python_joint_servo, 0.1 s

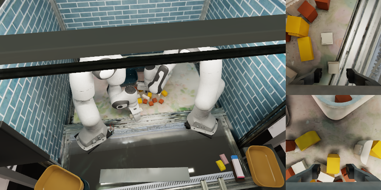R joints -8 17 3 -150 -5 166 112, 275 -53 56, -2 -2 -100, -25 -97 2, 52. L joints -16 10 5 -173 13 183 38, 103 106 48, 0 0 -100, -94 -33 0, 51. Camera -571 113 1191, 59 -8 -81, -13 -99 0
right.servo_j([-0.144, 0.304, 0.059, -2.623, -0.094, 2.900, 1.959])
right.gripper.move(0.052)
left.servo_j([-0.286, 0.174, 0.087, -3.027, 0.224, 3.201, 0.662])
left.gripper.move(0.051)

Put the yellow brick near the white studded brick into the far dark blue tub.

right.servo_j([-0.133, 0.318, 0.048, -2.636, -0.084, 2.947, 1.995])
left.servo_j([-0.281, 0.158, 0.086, -3.036, 0.226, 3.197, 0.663])
left.gripper.move(0.053)
